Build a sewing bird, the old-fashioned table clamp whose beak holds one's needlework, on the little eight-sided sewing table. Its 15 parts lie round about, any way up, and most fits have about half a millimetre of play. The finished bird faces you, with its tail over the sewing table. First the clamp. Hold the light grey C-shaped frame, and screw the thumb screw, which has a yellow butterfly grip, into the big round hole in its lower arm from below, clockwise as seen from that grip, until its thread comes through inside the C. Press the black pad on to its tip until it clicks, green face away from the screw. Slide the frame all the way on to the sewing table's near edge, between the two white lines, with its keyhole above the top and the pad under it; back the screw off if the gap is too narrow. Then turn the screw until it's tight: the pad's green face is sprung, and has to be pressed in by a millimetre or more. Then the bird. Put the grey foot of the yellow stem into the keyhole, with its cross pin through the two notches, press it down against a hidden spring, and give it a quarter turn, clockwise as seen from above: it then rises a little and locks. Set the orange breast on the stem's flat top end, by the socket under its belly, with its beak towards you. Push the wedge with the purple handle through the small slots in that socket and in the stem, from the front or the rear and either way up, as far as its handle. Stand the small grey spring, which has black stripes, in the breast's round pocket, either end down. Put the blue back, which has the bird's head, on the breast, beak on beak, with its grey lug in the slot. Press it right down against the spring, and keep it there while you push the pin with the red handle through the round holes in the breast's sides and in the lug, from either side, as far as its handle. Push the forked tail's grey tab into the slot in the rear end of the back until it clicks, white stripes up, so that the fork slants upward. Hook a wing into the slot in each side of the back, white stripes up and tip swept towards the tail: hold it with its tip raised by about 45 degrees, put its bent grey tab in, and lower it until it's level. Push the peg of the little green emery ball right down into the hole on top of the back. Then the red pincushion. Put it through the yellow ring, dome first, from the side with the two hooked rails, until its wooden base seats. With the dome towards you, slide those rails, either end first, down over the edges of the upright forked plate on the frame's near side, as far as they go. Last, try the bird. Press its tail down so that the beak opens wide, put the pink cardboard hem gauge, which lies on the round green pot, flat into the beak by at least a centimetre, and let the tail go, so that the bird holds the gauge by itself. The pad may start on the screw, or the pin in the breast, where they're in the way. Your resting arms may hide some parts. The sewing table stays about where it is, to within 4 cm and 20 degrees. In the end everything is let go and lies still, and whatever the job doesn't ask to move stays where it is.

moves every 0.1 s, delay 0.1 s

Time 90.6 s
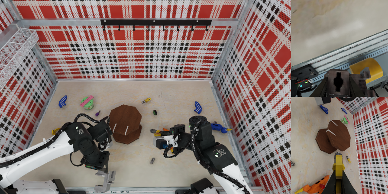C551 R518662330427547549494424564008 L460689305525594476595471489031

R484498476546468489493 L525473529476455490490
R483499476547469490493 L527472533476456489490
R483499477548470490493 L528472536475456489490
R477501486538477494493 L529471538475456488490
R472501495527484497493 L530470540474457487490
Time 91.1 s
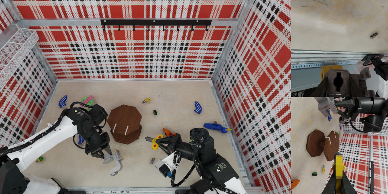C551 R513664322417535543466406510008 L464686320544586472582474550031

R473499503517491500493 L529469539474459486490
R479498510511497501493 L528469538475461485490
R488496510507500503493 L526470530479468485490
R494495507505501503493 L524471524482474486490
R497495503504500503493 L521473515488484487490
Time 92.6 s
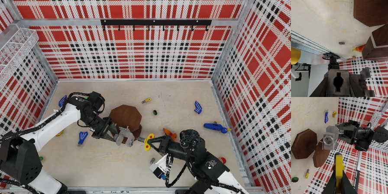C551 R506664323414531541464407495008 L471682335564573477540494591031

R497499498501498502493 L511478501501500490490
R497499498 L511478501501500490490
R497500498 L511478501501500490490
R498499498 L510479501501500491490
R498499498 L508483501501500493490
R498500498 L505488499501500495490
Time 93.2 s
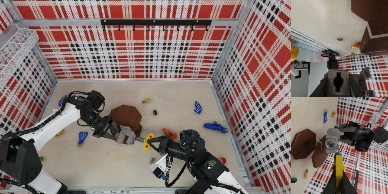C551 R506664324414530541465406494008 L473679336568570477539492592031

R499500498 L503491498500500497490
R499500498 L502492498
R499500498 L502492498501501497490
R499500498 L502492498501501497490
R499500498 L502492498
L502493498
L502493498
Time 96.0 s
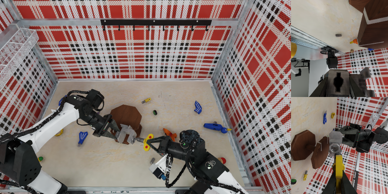C551 R505664323413529540466406494008 L473677336570568477539490591031

R495505501496502491493
R496503505496504489493
R497501505497505489493
R498501505497504489493
R501502505498504492493
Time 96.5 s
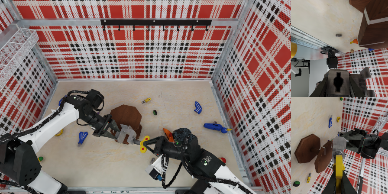C551 R502666322416540537456410499008 L473677336570568477540490591031

R503501504499504494493
R504500503500503496493
R504499502499502497493
R504500502499502497493
R504500502499502497493
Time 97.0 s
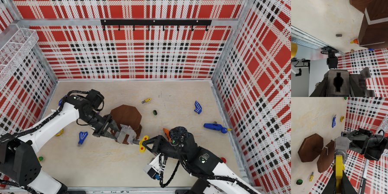C551 R501667322418544538453412500008 L473677336570568477540490591031

R504499502499502497493
R504499502499502497493
R504500502499502497493
R504500502499502497493
R504500502499502497493
R504500502499502497493
R504500502499502497493
R504500502499502497493
R503500502500502498493
R502500502
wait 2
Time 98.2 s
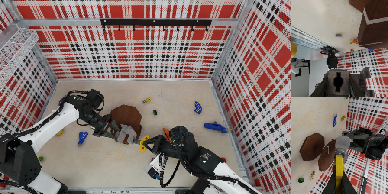C551 R502667323420545539452412502008 L473677336570568477540490591031

hold
R500499501
hold
hold
R500498500
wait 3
R499499500
R498499500
hold
R498499500
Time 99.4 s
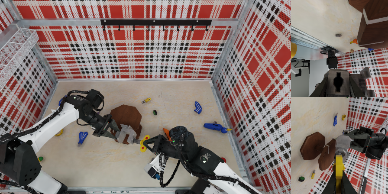C551 R502667323420545539451413502008 L473677336570568477540490591031

R499498500
R499498500
R499498500
R499498500
R499498500
R499498500
R499498500
R499498500
R499498500
R499498500
R499498500
R499498500
R499498500
R499498500
R499498500
R499498500
R499498500
R499498500
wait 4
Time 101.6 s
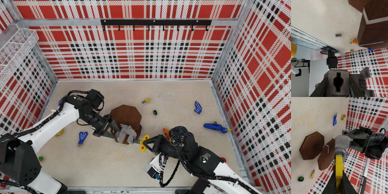C551 R502666323420545540452412501008 L473677336570568477540490591031

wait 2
R499500500
R498501501
R498501501
R497502501
R498501501
R498502501
R498501501
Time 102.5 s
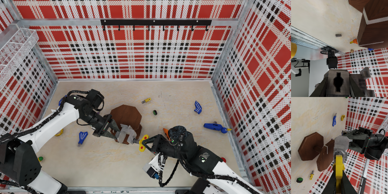C551 R501667323420545539452412501008 L473677336570568477540490591031

R498500501
hold
R499500501
R499499501
hold
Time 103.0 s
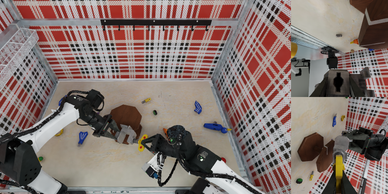C551 R500667324420545539452413501008 L473677336570568477540491591031

R499499501501501501493
R500500500501501503493
R500501501502500505493
R501503501503499507493
R501504501504499509493
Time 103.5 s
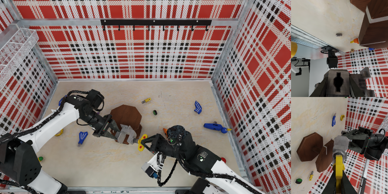C551 R500667324419543539454411500008 L473677336570567476540491591031

R500504500504498510493
R500504500503498510493
R500504500503498509493
R499504500503498508493
R499504500502498507493
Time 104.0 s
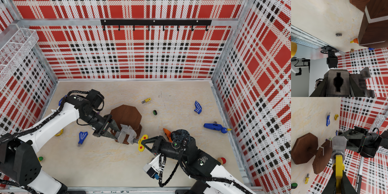C551 R500668324414532539463407495008 L473677336570567477540490591031

R497504501501499505493
R496504501501499504493
R494505502
R493504504
R492504504
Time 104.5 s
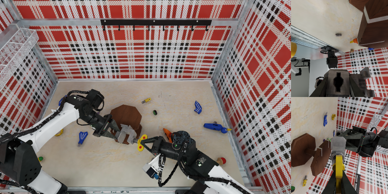C551 R499669325413529539466406494008 L473677336570567477539490591031

R492503504
R495503502
R497502501
hold
hold
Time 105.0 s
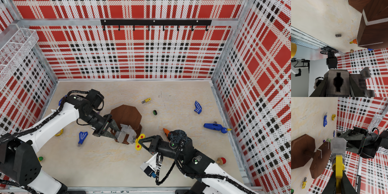C551 R497670326413529539466406495008 L473677336570568477539490591031

hold
hold
hold
hold
hold
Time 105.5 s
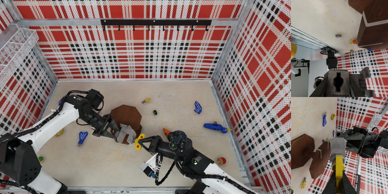C551 R497670326412528539467406494008 L473677336570568478539490592031

hold
hold
hold
R501499500494501502493
R501499501487503505493
R501499501477506510493
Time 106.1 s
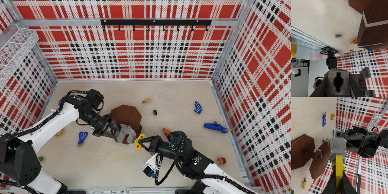C551 R497670326412528540469405498008 L473677336570568478539490592031

R501499501470508513493
R500499501464510516493
R500499501462510517493
R501500501460511518493
R501500501460511518493
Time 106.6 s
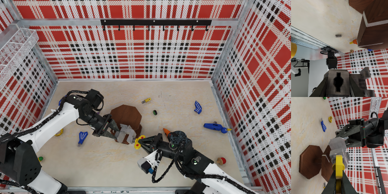C551 R496670326412528539488408537008 L473677336570568477539490592031

R500500501459512518493
R500500501459512518493
R501500501459512518493
R500501501459512518493
R500501501459512518493
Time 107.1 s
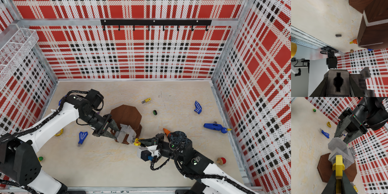C551 R496670326412527539514436576008 L473677336570568477539490592031

R500501501459513518493
R500501501459513518493
R500501501459513518493
R500501500459512518493
R500500500459512518493
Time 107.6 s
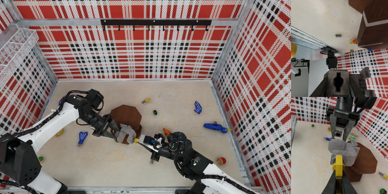C551 R496670326412527539536484592008 L473677336570568477539490592031

R500501500459512518493
R500501500459512518493
R500500500460512518493
R500500500460512517493
R500500500460512517493
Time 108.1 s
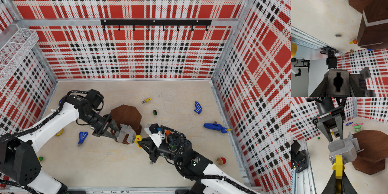C551 R496669326412526540547536581008 L473677336570568477539490592031

R500500500460512517493
R500500500459512517493
R500500500459512517493
R500500500461511517493
R500500500463511516493
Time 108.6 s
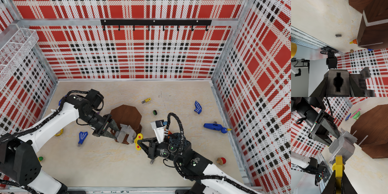C551 R495669326412526540544577546008 L473677336570568477539490592031

R500499500469509513493
R500500500475507510493
R500500500483504506493
R500499500490502503493
R500499500495501500493
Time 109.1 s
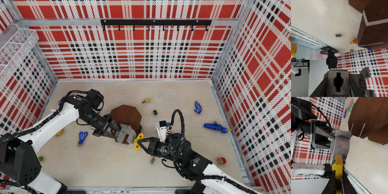C551 R495669326412526541535592518008 L473677336570568477539490592031

hold
hold
hold
R500499500499500498526
R500499500499500499526
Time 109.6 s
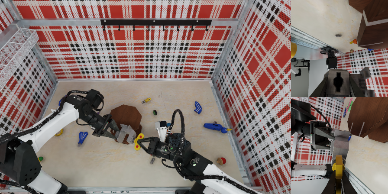C551 R495669326412526540534593516014 L473677336570568477539490592031

R500501500499500499519
R502506501
R503507502499501497500
R503507502499501497500
R512505498499502497500
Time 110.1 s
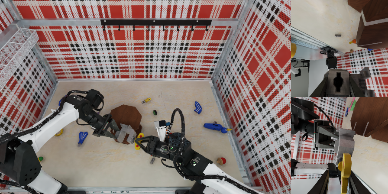C551 R494667325411524539533593517033 L473677336570568478539490591031

R518503496499502497500
R523503494499502496500
R518507496498501496500
R516510496498501495500
R514511497497501494500
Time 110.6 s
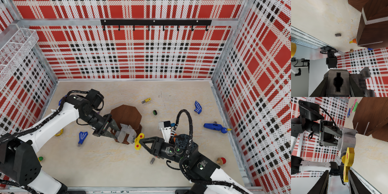C551 R499663323410521539530594519033 L473677336570568478539490591031

R515513497497501494500
R515512498497502494500
R514511498498501494500
R513511498498501494500
R513510498498501494500
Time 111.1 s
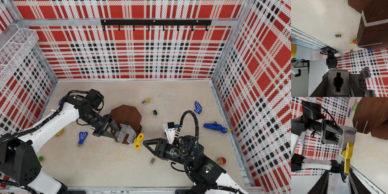C551 R503662321410521539530594519033 L473677336570568478539490592031

R511512499498501494500
R509512500498502494500
R507512501498502494500
R506512501498502495500
R505510502499502495500
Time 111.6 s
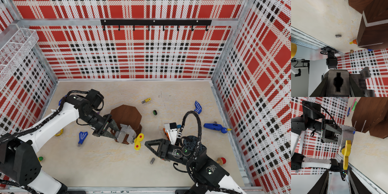C551 R504663320411522539531593518033 L473677336570568477539490592031

R505510502499502495500
R505510502499502495500
R506510503499502495500
R506510503499502495500
R505510502499502495500
R505510502499502495500
R505510503499502496500
R506510503499503495500
R505510503499502495500
R505510503499502496500
R506510503499503496500
R505510502499502496500
R505510503499502496500
R505511503499503495500
R505511503498502495500
R505511503499503495500
R506511504499503495500
R505511503498503495500
R506511504498503495500
R506511504499503495500
R506510504499503495500
R511516517495506492507
R518522531492510488507
R527532552486515482514
R532540561482517478511
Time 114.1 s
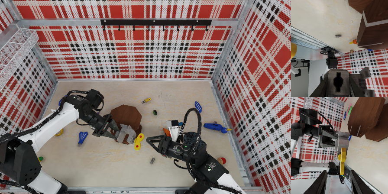C551 R508664329416530546538592510044 L473677336570568477539490592031

R531547565478520475506
R528550564476521473500
R521552562474524470500
R520553561473528468500
R520553559473531467500
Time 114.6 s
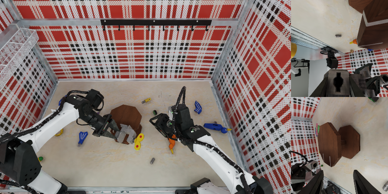C551 R512679359443566549560574471050 L473677336570568477539490592031

R520556553471533466500
R523555545471533466500
R526552538471532467500
R530547525473529469500
R531542516474526471500
